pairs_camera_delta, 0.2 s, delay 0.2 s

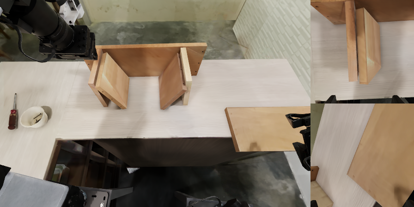R 395 78 414, 14 -26 96, 39 90 18, 92. L -198 -132 404, 1 10 99, 100 3 -2, 59. Camera 578, -1 -48 -88

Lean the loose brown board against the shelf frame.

R: position x=+42 y=+34 z=+16 rotation rx=+10.1 ry=+1.0 rz=+6.7 grip=+1 | L: position x=+0 y=+0 z=+0 rotation rx=+0.1 ry=+0.0 rz=+0.0 grip=+1
